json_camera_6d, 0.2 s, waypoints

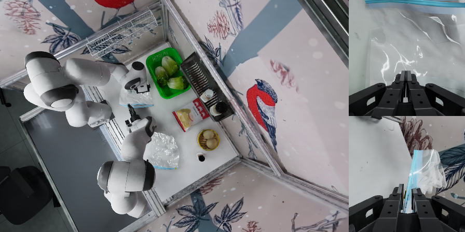R -348 -75 1114, -49 -79 37, 16 -50 -85, 10. L -251 -197 1154, -12 30 95, -96 20 -18, 1. Camera 1177, 0 -9 -100
{"right": {"position": [-0.348, -0.075, 1.114], "rotation": [-0.854, 0.360, -0.375, 0.164, -0.498, -0.852], "gripper": 0.010}, "left": {"position": [-0.251, -0.197, 1.154], "rotation": [0.242, 0.934, -0.265, -0.963, 0.197, -0.184], "gripper": 0.001}}

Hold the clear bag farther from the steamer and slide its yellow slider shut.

{"right": {"position": [-0.358, -0.071, 1.111], "rotation": [-0.845, 0.383, -0.372, 0.152, -0.495, -0.856], "gripper": 0.000}, "left": {"position": [-0.252, -0.199, 1.157], "rotation": [0.244, 0.934, -0.259, -0.962, 0.200, -0.184], "gripper": 0.000}}
